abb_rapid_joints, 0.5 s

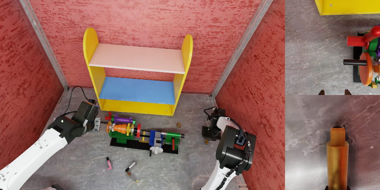R joints -20 118 78 -44 0 -10, 371 -443 14, 10 -4 -99, -17 -98 3, 18. L joints -26 75 69 -51 -17 -20, 316 205 224, 59 3 -80, -1 -100 -4, 22. Camera -60 -33 882, 66 0 -75, 4 -100 3
T_ROB_R: MoveAbsJ [-20.3,118.0,78.0,-44.0,0.0,-10.4], vmax, fine, tool0;
T_ROB_R: g_MoveTo 17.6;
T_ROB_L: MoveAbsJ [-25.9,74.5,68.8,-51.3,-16.7,-19.8], vmax, fine, tool0;
T_ROB_L: g_MoveTo 22.4;

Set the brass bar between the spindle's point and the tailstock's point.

T_ROB_R: MoveAbsJ [-18.2,113.4,84.4,-58.5,-7.2,-2.3], vmax, fine, tool0;
T_ROB_R: g_MoveTo 0.0;
T_ROB_L: MoveAbsJ [-21.3,76.6,67.7,-31.4,-3.9,-0.5], vmax, fine, tool0;
